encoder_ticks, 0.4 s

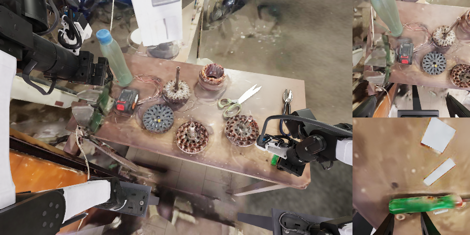R joints 21 86 41 -45 1 -44, 201 -231 14, 0 0 -100, 91 -41 0, 34. L joints 13 78 99 -85 7 12, 274 354 309, 45 -1 -89, 0 -100 1, 92. Camera 20 70 647, 43 13 -89, 16 -98 -6
2292,3028,2515,1532,2054,1548,34,2196,2935,3173,1077,2126,2181,92

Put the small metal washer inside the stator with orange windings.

2293,3025,2525,1524,2054,1549,0,2196,2935,3173,1077,2126,2181,92
